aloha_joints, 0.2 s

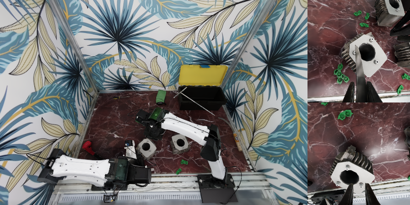R joints 61 119 116 -81 2 78, 207 60 160, 4 7 -100, -29 -95 -8, 18. L joints -93 55 44 -68 -43 -100, 105 140 162, 65 -18 -73, 7 -95 30, 17. Camera -102 69 880, 62 -2 -78, -2 -100 1
[-1.631, 0.952, 0.770, -1.194, -0.744, -1.751, 0.18, 1.062, 2.084, 2.027, -1.422, 0.031, 1.357, 0.20]

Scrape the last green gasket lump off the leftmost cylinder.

[-1.546, 1.069, 0.807, -1.091, -0.815, -1.645, 0.00, 0.999, 1.919, 1.893, -1.350, 0.062, 1.277, 0.21]
